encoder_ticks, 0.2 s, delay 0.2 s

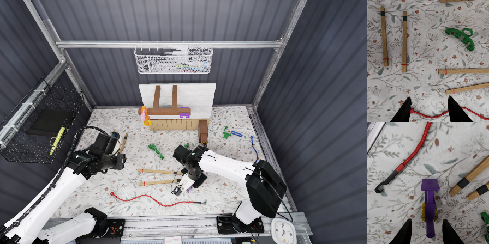R joints 49 88 60 -60 -1 -84, 171 -103 81, 0 4 -100, 73 69 3, 37. L joints -24 59 56 -58 -9 -16, 240 228 189, 51 -5 -86, -11 -99 0, 44. Camera -131 -53 891, 64 -2 -77, -2 -100 0
2607,3055,2728,1370,2035,1093,37,1771,2721,2689,1393,1941,1870,44

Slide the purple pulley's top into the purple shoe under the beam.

2610,3071,2715,1404,2044,1092,37,1851,2691,2673,1354,2038,1956,44
